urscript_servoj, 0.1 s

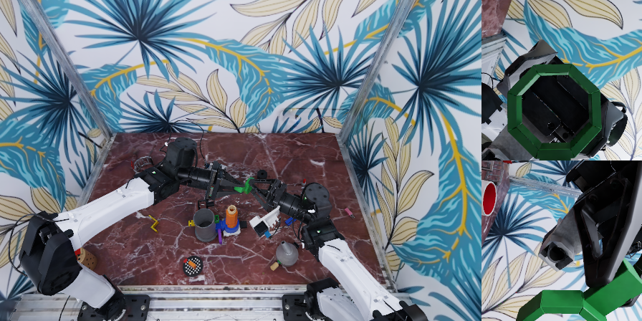R joints 15 55 28 24 -44 -104, 271 -113 274, 52 85 -5, -14 14 98, 63. L joints -38 91 73 -7 54 -100, 257 -71 296, -10 -96 -25, 50 -26 82, 15. Camera -109 -65 883, 62 -1 -78, 0 -100 1
servoj([0.2627, 0.9531, 0.4806, 0.4196, -0.7622, -1.8110]) # right
rq_move(84) # right
servoj([-0.6630, 1.5875, 1.2662, -0.1243, 0.9453, -1.7403]) # left
rq_move(213) # left

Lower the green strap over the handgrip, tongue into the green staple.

servoj([0.2660, 0.9531, 0.4806, 0.4208, -0.7557, -1.8102]) # right
rq_move(81) # right
rq_move(255) # left
